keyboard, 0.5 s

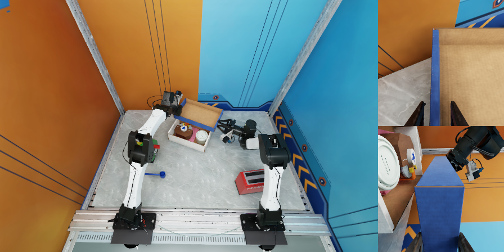R 183 736 626, -90 -2 44, 3 -100 2, 39. L -71 722 748, 33 64 69, 90 0 -43, 30. Camera 882, 0 77 64, 100 0 0

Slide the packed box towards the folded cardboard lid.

R> s1 x39 L> a42 r37 s32 e2 l1 x1
